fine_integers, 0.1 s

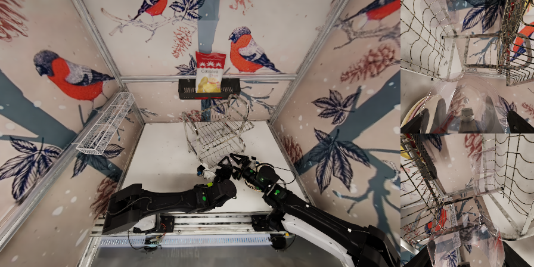R 253 -95 213, 75 65 -14, -25 8 -96, 72. L 223 -56 227, 92 -33 -22, 19 -12 97, 90. Camera -48 62 797, 64 0 -77, -1 -100 -1
25307,-9536,21268,-14879,8901,-4636,7192,22253,-5582,22718,15691,10478,8965,9008

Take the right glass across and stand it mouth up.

25327,-9561,21285,-14869,8911,-4653,3164,22959,-6043,21930,15902,10133,8798,9040
